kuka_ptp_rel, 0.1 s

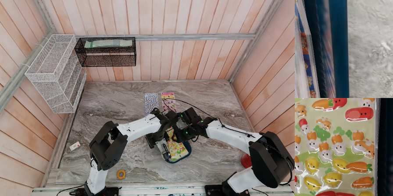R joints 31 88 50 -30 -15 14, 261 -96 68, 18 41 -90, 38 -87 -32, 42. L joints -52 113 86 -63 0 104, 230 15 67, 0 1 -100, -41 91 1, 59. Camera -108 68 874, 63 -1 -78, -2 -100 -1

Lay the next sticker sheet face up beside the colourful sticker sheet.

R: GRIP(42.6)
L: PTP_REL {A1 0.04, A2 0.05, A3 0.08, A4 -0.05, A5 0.00, A6 0.04}
L: GRIP(60.2)
